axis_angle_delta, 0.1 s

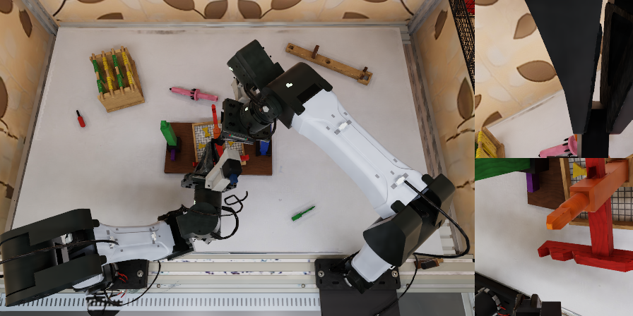R 277 6 225, 1 51 -86, -1 -86 -51, 10. L 260 42 195, 100 -1 0, -1 -86 -51, 7. Camera 7 -18 856, 33 0 -94, 0 -100 0

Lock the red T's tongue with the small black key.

right position: 0.0 0.1 0.0; rotation: 0.10 0.00 0.99 0.4; gripper: 0.0
left position: 0.0 0.0 0.0; rotation: 0.14 0.04 0.99 0.1; gripper: 2.1
